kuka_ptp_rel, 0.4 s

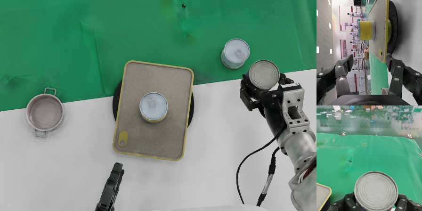R joints 8 50 -120 118 176 46 -34, 428 -262 195, 74 2 -67, 3 -100 1, 73. L joints 6 -24 139 -44 -31 -72 9, 251 120 120, 90 -41 -16, -14 6 -99, 65. Camera 197 23 1196, 19 -2 -98, -13 -99 0

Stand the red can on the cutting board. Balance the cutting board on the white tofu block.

R: GRIP(56.8)
L: PTP_REL {A1 5.14, A2 -13.08, A3 -3.77, A4 -16.14, A5 -3.90, A6 4.84, A7 -1.16}
L: GRIP(89.8)
